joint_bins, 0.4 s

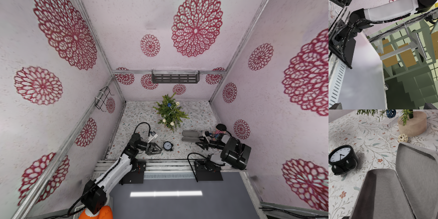R joints -36 81 28 -70 -66 -104, 169 -238 105, 37 87 -34, 83 -47 -29, 56. L joints -28 35 12 13 78 -55, 59 86 215, -27 -96 -4, -44 9 89, 75. Camera -132 61 892, 64 -1 -77, -1 -100 1

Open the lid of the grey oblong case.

89 167 125 147 136 108 131 128 128 128 128 128 128 215
